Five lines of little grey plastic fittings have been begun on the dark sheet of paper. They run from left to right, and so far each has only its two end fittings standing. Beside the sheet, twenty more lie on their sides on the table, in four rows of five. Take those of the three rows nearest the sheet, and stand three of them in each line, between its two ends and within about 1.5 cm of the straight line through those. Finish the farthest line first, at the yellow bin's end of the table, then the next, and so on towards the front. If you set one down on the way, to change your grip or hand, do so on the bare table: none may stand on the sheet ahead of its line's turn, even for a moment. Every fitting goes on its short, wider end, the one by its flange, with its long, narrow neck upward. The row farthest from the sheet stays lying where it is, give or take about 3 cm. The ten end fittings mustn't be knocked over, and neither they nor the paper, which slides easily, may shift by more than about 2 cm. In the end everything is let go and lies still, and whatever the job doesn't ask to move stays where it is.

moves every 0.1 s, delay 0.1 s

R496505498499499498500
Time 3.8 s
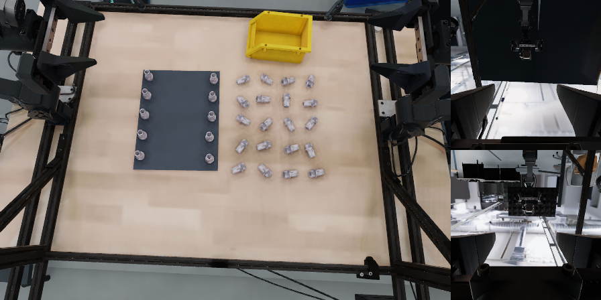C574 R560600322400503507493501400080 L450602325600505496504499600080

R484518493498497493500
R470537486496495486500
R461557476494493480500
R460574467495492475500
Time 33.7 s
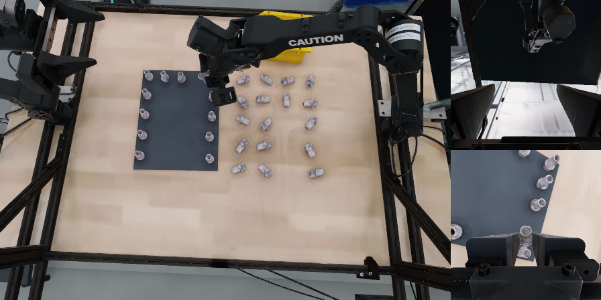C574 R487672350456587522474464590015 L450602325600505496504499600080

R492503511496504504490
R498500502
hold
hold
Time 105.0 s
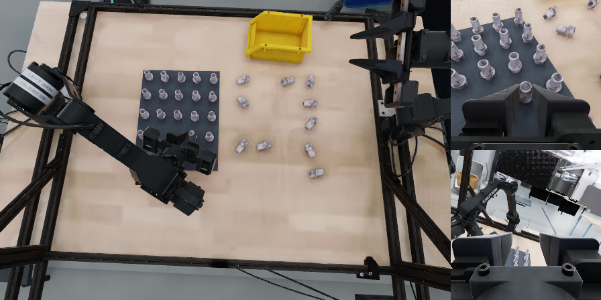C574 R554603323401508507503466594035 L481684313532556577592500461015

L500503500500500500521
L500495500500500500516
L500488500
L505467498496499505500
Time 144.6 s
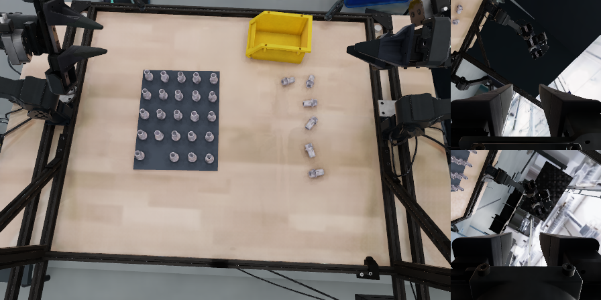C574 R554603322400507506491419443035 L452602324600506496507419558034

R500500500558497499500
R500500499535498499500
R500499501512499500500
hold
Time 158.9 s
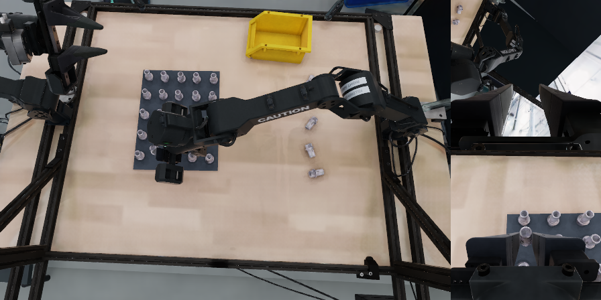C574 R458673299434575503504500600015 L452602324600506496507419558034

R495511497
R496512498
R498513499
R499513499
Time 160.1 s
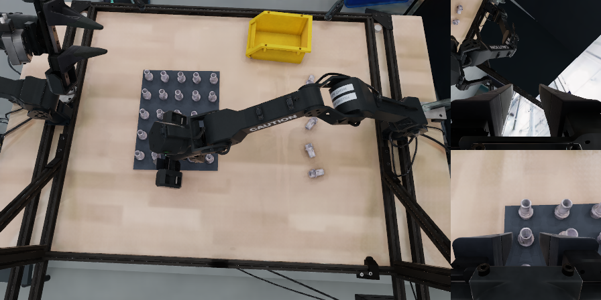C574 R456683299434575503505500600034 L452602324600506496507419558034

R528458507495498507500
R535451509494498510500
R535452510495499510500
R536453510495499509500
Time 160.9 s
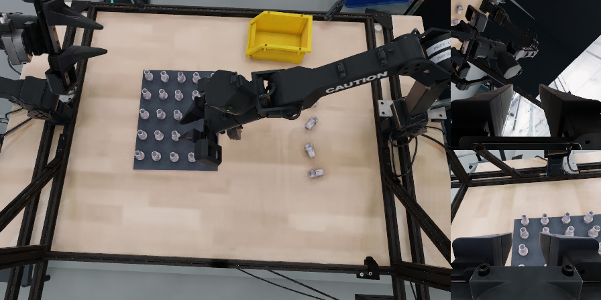C574 R477652304420560494501512599035 L452602324600506496507419558034

hold
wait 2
R519487506500501504500
R538476511500502508500
R547470514499502510500
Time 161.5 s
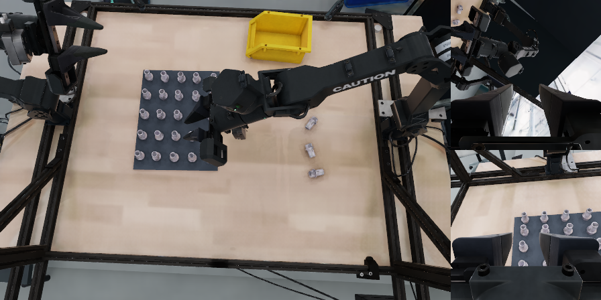C574 R482649304419558494501512599035 L452602324600506496507419558034

R547470514499502510500
R548471514499503509500
R548469513499503510500
R548469513499503510500
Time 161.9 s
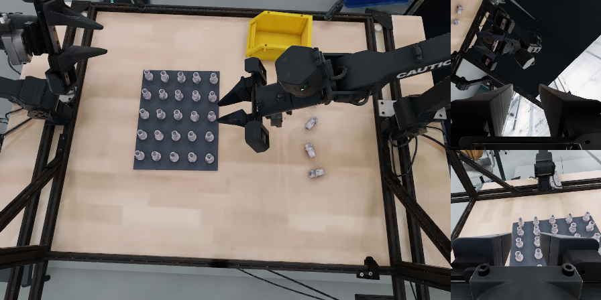C574 R501636309411546497503513599035 L452602324600506496507419558034

R547470513499502509500
R547470514499503509500
R548470513499503509500
R548469514500503510500
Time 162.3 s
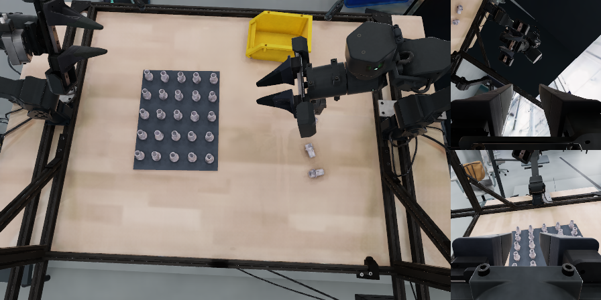C574 R519623314406533500505515599035 L452602324600506496507419558034

R548470514500502510500
R548471513500502509500
R548469513499503509500
R548469513499502509500
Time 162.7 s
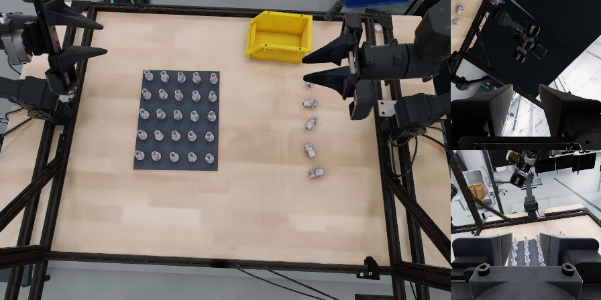C574 R538610319402520504507516599035 L452602324600506496507419558034

R548469514499502510500
R529482507500501506500
R510493501
hold
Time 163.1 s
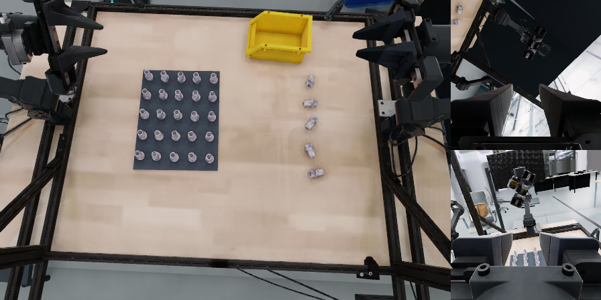C574 R554599322400508505507517598035 L452602324600506496507419558034

hold
hold
hold
hold
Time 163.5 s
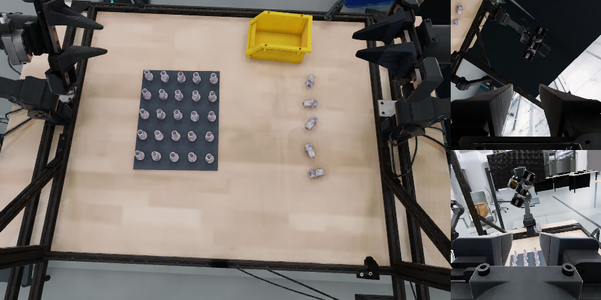C574 R554599322400508505507517598035 L452602324600506496507419558034

hold
hold
hold
hold
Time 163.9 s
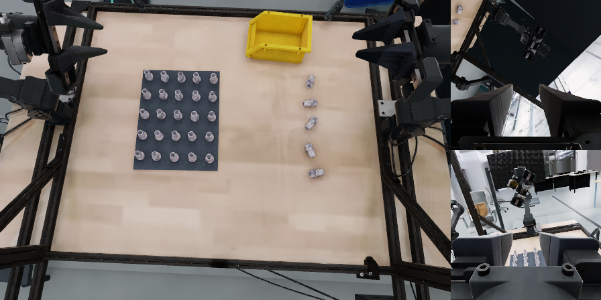C574 R554599322400508505507517598035 L452602324600506496507419558034

hold
hold
hold
hold
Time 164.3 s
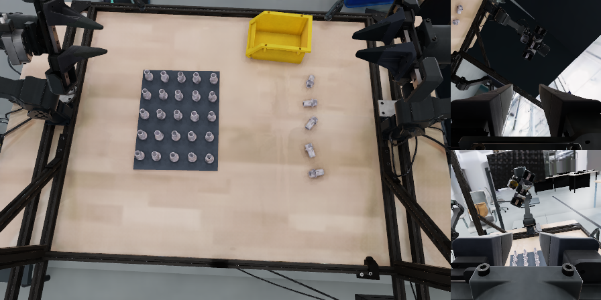C574 R554599322400508505507517598035 L452602324600506496507419558034

done
